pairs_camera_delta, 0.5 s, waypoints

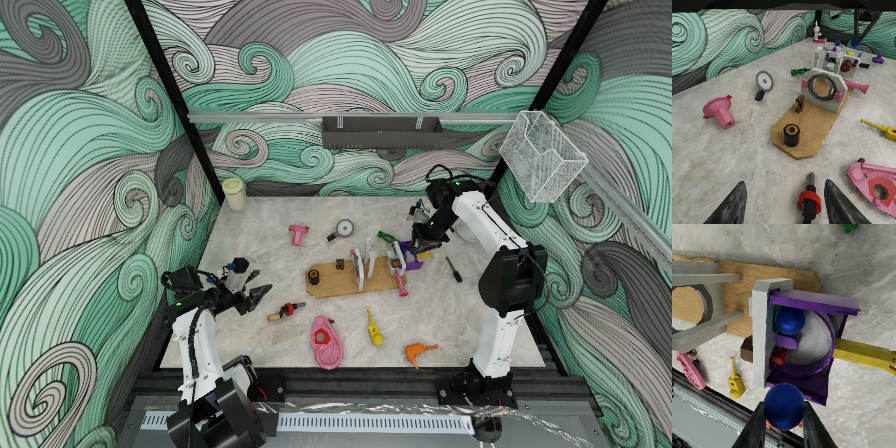R 251 81 853, -33 67 67, 91 4 41, 26. L -202 154 745, 67 -26 69, 69 54 -47, 58. Camera 861, 0 -65 -76

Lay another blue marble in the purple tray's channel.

R: position x=+1 y=+21 z=+23 rotation rx=-0.5 ry=+0.4 rz=-0.1 grip=-26 | L: position x=+0 y=+0 z=-1 rotation rx=+0.1 ry=-0.1 rz=-0.2 grip=+1
